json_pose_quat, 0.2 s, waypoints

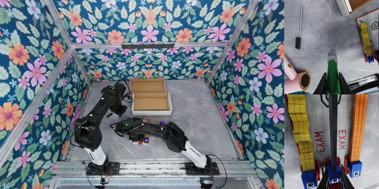R 183 77 34, 9 -24 -97, -12 -97 23, 21. L 309 215 153, 0 0 -100, -50 -87 0, 20. Camera -107 50 910, 61 1 -79, 0 -100 -2
{"right": {"position": [0.183, 0.077, 0.034], "rotation": [0.120, 0.990, -0.053, 0.053], "gripper": 0.021}, "left": {"position": [0.309, 0.215, 0.153], "rotation": [0.001, 0.966, -0.258, 0.002], "gripper": 0.020}}

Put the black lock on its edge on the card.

{"right": {"position": [0.183, 0.077, 0.030], "rotation": [0.121, 0.990, -0.053, 0.053], "gripper": 0.000}, "left": {"rotation": [0.000, 0.966, -0.257, 0.001], "gripper": 0.000}}
